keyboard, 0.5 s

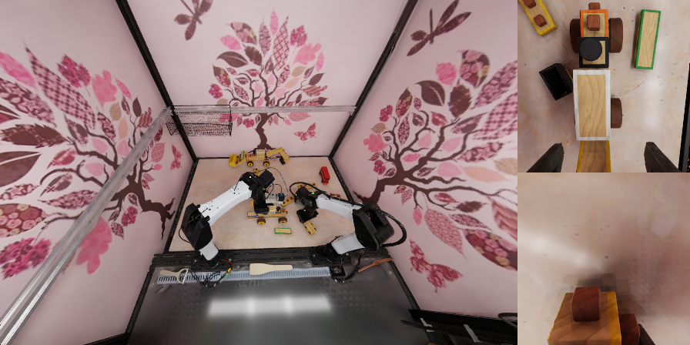R 276 845 345, 1 100 -2, 91 0 41, 43. L 35 700 349, 29 96 2, 3 1 -100, 58. Camera 871, 0 77 64, 100 0 0

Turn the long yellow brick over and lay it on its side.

R> a39 r69 w11 k6 e18 j9 x43 L> a18 r32 s16 i8 e6 j5 x1
